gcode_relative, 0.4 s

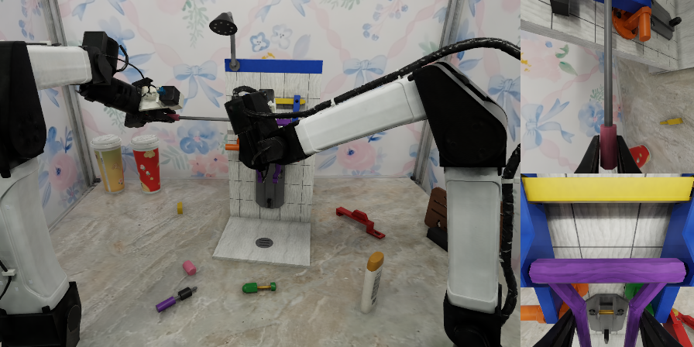R 397 -21 250, 96 -17 -22, -17 -99 1, 58. L 444 213 303, 62 -61 -49, -56 10 -82, 14. Camera -317 18 484, 92 -2 -40, -2 -100 1

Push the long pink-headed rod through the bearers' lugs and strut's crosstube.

T1 G91 G1 X0.0 Y0.0 Z0.0 A0.0 B0.0 C0.0 S47.2
T2 G91 G1 X1.7 Y-5.4 Z-0.6 A0.0 B0.0 C0.0 S0.0
